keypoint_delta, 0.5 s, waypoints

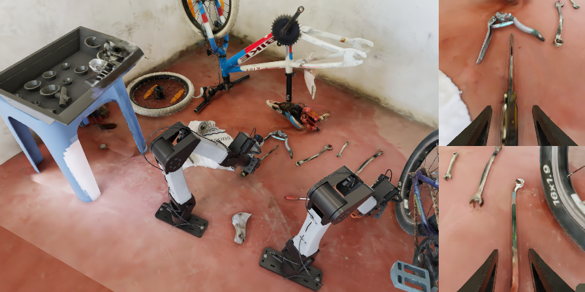R 555 938 598, 44 72 54, 78 0 -63, 46. L 134 924 788, 48 71 51, 72 0 -69, 59. Camera 983, 0 72 69, 100 1 0

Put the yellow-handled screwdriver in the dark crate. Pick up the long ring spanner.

R502534497500502497494502503 L495544503498502497507503493
